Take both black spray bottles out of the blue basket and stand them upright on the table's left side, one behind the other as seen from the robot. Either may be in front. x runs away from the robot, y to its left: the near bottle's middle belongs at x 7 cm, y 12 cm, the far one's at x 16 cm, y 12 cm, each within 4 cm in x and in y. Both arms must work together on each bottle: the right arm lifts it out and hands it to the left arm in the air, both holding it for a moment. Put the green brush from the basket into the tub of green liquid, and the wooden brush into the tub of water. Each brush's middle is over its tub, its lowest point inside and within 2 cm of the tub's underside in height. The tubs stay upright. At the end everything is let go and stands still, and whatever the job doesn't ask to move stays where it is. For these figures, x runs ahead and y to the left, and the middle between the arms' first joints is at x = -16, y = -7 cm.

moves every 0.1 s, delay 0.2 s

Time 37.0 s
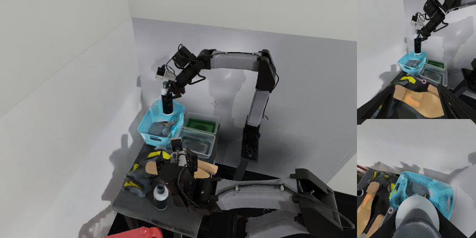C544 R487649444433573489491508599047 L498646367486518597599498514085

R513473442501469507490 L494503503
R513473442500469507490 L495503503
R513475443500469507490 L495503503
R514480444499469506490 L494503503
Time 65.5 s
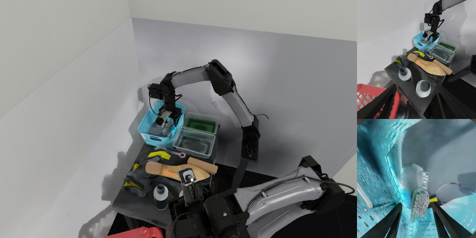C544 R492699451501599489413506549062 L504649332465545582592499540079

R497511501
R497508501
R497507501
R498507501
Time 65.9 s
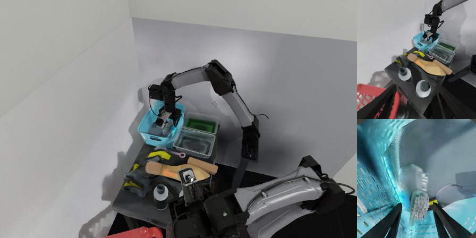C544 R492700451500599490413505549062 L504649332465545582592499540079

R499507501
R499507501
R499507500
R500507500
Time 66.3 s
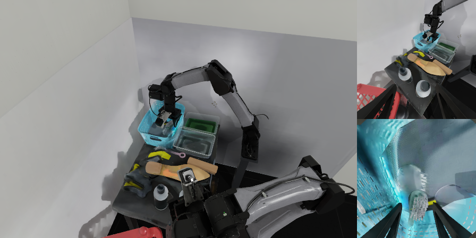C544 R491700452499599490413504549062 L504649332465545582592499540079

R500507500
R500507500
R500507500
R500507500
R500507500
R501506500
R501506499
R501504499
R501504500
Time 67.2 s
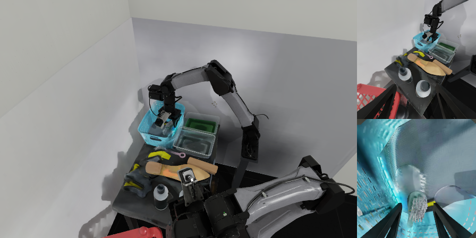C544 R491701452499599490413504549062 L504649332465545582592499540079

R501504500
R501504500
R501504499
R501504499
R501504500
R501504500
R501504500
R501504499
R501504500
R501504500500500499460
R501504500500500499460
R503503498499500497460
R504503499499500497461
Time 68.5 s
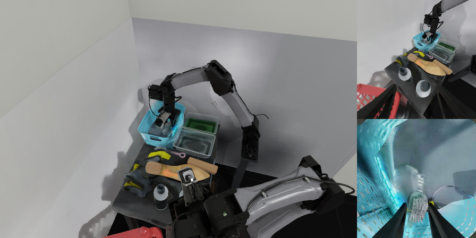C544 R490701452498600490413503549041 L504649332465545582592499540079

R504503499499500497461
R504503499499500498461
R503503498
R503503499
R503503499
R504503498
R503503498
R503503498
R503503499
R504503499
R504503499
R503503498
R503503498
R504503499
R504503499
R503503498
R504503498
R504503499
R503503499
R503503498
R503503499
R504503499
R504503499
R503503499
R503503498
R504503498
R504503499
R499491500
R494479501
R489460503500500500490
R489444503501500502490
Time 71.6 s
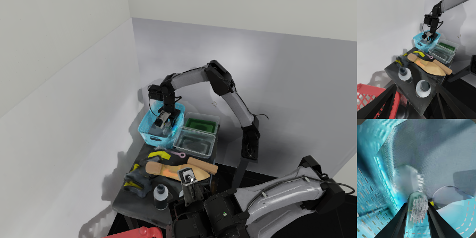C544 R490701452498600490413503549039 L504649332465545582592499540079

R497432500502501506490
R505428498503501508490
R514431496503504509490
R513423498504507513490
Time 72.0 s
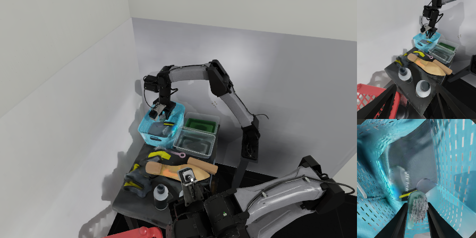C544 R484689454493599492413498549039 L504649332465545582592499540079

R518434498503514512490
R526454497500520509490
R531474496497525505490
R528482500497529506490
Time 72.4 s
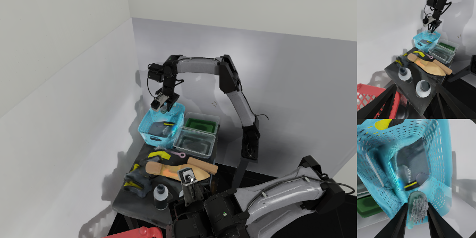C544 R486675454484599495415489552039 L504649332465545582592499540079

R522480504498531508490
R520476505499532510490
R518474505500532511490
R519475505500533511490
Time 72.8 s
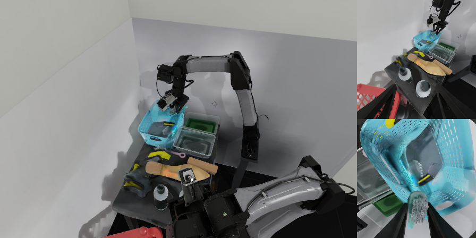C544 R499674451487599494431495572039 L504649332465545582592499540079

R519477506499533510490
R520478506499533510490
R520479507500533510490
R521480506500532510490
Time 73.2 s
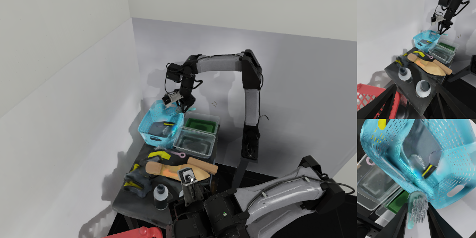C544 R507673450483598496454495588039 L504649332465545582592499540079

R520480506500532510490
R520481507500533509490
R521481507500533509490
R522482508501533509490
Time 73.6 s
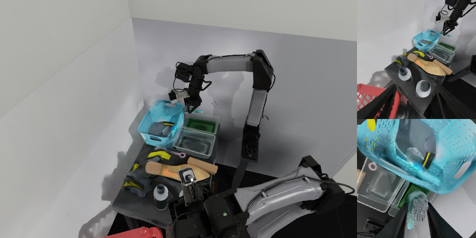C544 R515672449480598498480498598039 L504649332465545582592499540079

R521488508502531508490
R518494509502529508490
R512507510503523507490
R507516512504519507490
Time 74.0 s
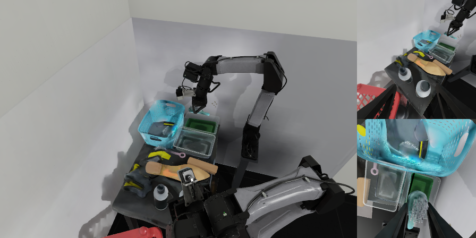C544 R523672448478598500507502600039 L504649332465545582592499540079

R500523513506513507490
R495525515507510508490
R490518516509507509490
R488519517509506509490
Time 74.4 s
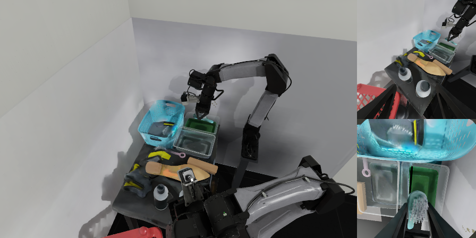C544 R529683447480598499520505598039 L504649332465545582592499540079

R487523517509505508490
R489519517508505507490
R489515517508505506490
R488509517508505507490
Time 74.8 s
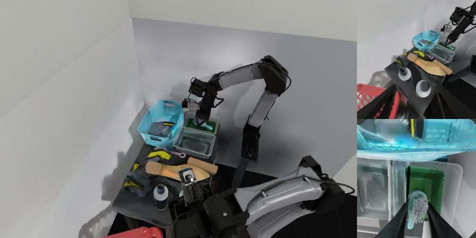C544 R529691447477597500522505597039 L504649332465545582592499540079

R489508517508505506490
R491509516507505505490
R492503515507505504490
R492498515507505504490
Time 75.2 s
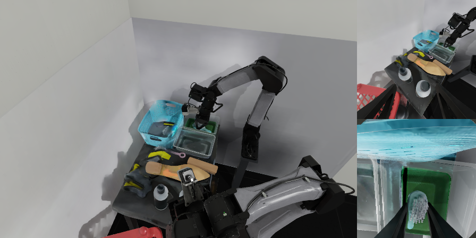C544 R528699447476597501522504597039 L504649332465545582592499540079

R493498515507505504490
R493498515506504504490
R493498514506504504520
R493498515507504504520
R493498515507504504518
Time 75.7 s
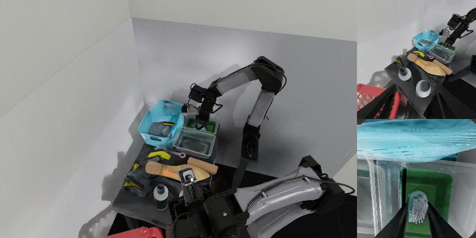C544 R528700447476597501522504597039 L504649332465545582592499540079

R496496513506504502500
R497496513506504502500
R498496512505504501500
R498483512505504501500
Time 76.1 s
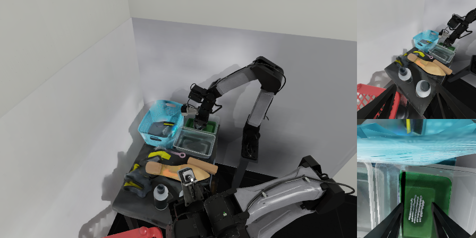C544 R527701448474596502522504597057 L504649332465545582592499540079

R498471512505504501500
R498452512506504502500
R497435513506504503500
R500431506506504503500
R505436498506505502500
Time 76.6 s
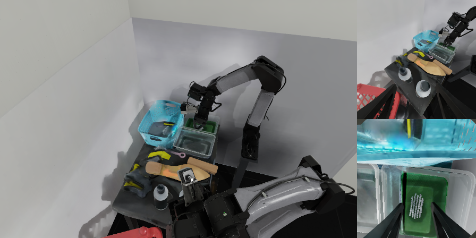C544 R526696448474597502522504597057 L504649332465545582592499540079

R514456481504505500500
R518470469504505500500
R517477468505505502500
R517484469505507503500
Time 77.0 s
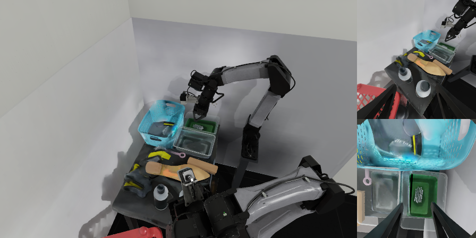C544 R525681445471596503522503597057 L504649332465545582592499540079

R518490469505508502500
R517492467505509503500
R513492481505509503500
R512491483505510505500
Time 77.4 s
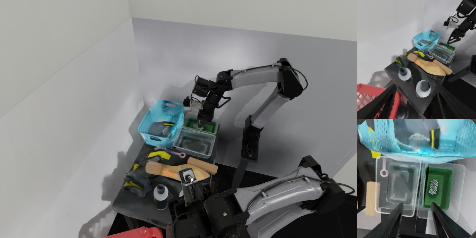C544 R529678431470595503519504598057 L504649332465545582592499540079

R511490480506510505500
R512491471506509506500
R508490483505509506500
R509491486505511507500
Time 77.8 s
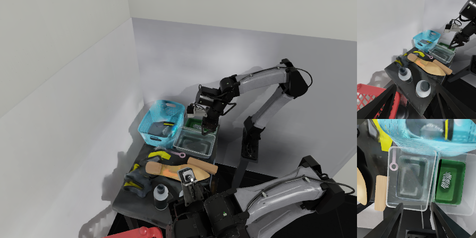C544 R532678419470595503519503598057 L504649332465545582592499540079

R508490483506512507500
R510490472506509508500
R506490485505510508500
R504490487505512508500
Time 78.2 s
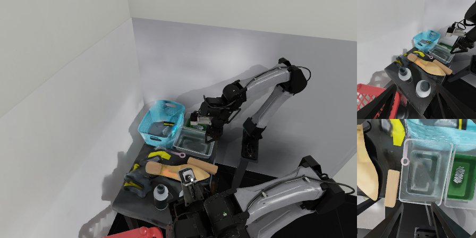C544 R535679407468595504519502598057 L504649332465545582592499540079

R503490483505512508500
R505490472505510508500
R500487483503510509500
R496484482502511511500
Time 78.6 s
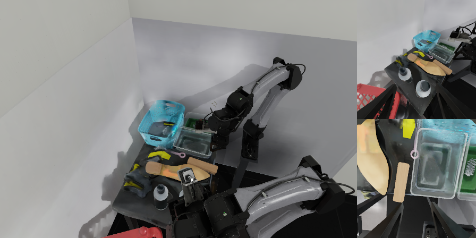C544 R539680399467594506520500598057 L504649332465545582592499540079

R496485480502510512500
R496486474503508512500
R494493482502508511500
R490497491501509511500
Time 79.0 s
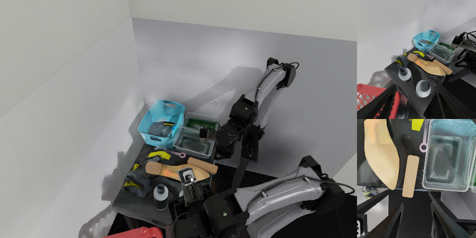C544 R543681388467594509521498598057 L504649332465545582592499540079

R488499496500509511500
R487498497500507511500
R488500499500505510500
R488500501501504510500
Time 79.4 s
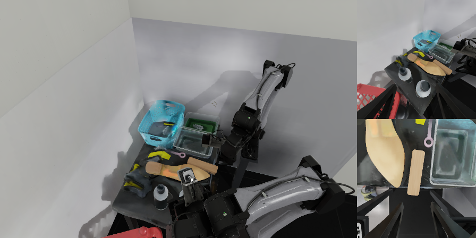C544 R544684383467594512525497597057 L504649332465545582592499540079

R489500502501504510500
R489500502501503510500
R489500502501503509500
R488500501501503509500
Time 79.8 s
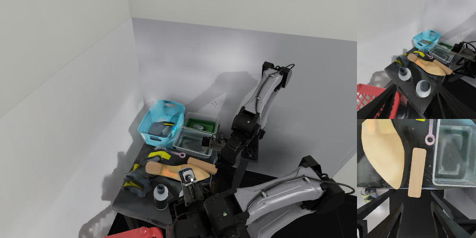C544 R544687383466593512526497596057 L504649332465545582592499540079

R488497501501503509500
R489495502501503509500
R489492502501503509500
R489491503501503509500
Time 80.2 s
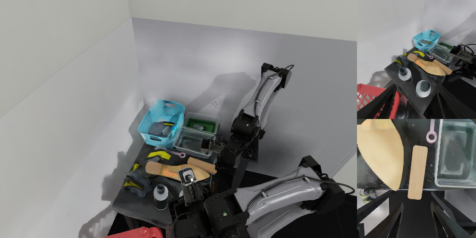C544 R544690382466593512526497596057 L504649332465545582592499540079

R490491503501503509500
R490491504501503509500
R490491504501503509500
R490491504501503508500
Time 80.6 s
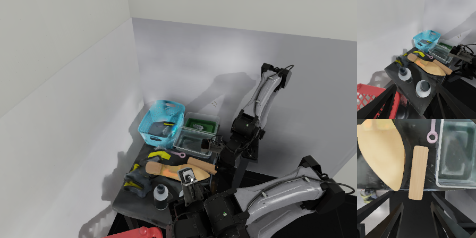C544 R544690382465593512526498596057 L504649332465545582592499540079

R490490504501503509500
R490490504501503509500
R490490504501503509500
R490490504501503509500
R490490504501503508500
R491491503501503508500
R493491502501502506500
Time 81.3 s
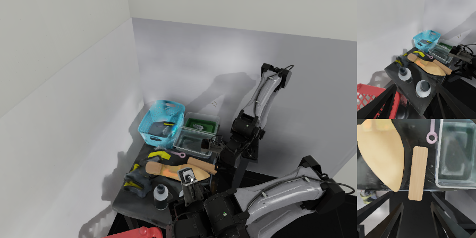C544 R543690382464593512527498596057 L504649332465545582592499540079

R494492502500502506500
R494492502500501505500
R494492501500501505500
R495493501500501505500
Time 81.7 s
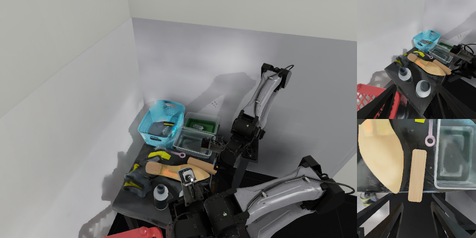C544 R543690382463592513528498596057 L504649332465545582592499540079

R495493501500501505500
R495493501500501505500
R495493502500501504500
R495493502500501504500
R495493502500501504500
R496493501500501504500
R496493501500501504500
R496494501500501503500
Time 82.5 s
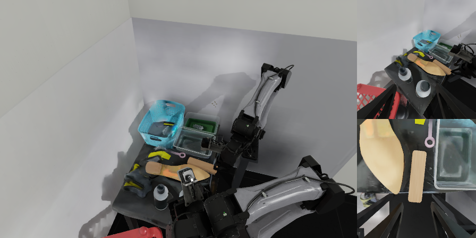C544 R542689383462591514528497596057 L504649332465545582592499540079

R496494501499501503500
R496494501499501503500
R496494500499501503500
R496494501500501503500
R496494501499501503500
R496494501499501503500
R496494501499500503500
R496494501
R496494501
R497494501
R497494501
R497495501
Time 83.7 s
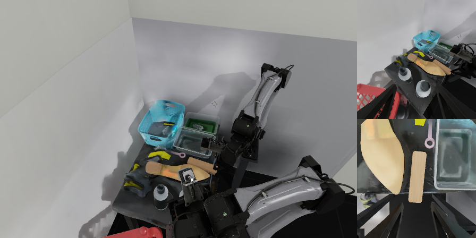C544 R542689382461591514529498596057 L504649332465545582592499540079

R497496502
R497496502
R497499500501501502500
R496502499
R496503498501502502500
R496506498501503501500
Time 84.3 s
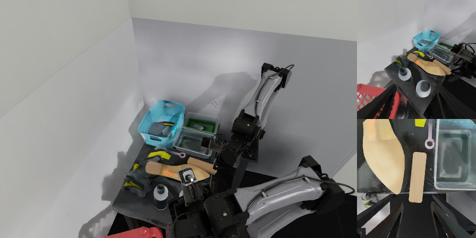C544 R542689382460591513529499596057 L504649332465545582592499540079

R497509499501503501500
R498510499
R498510500
R498511500
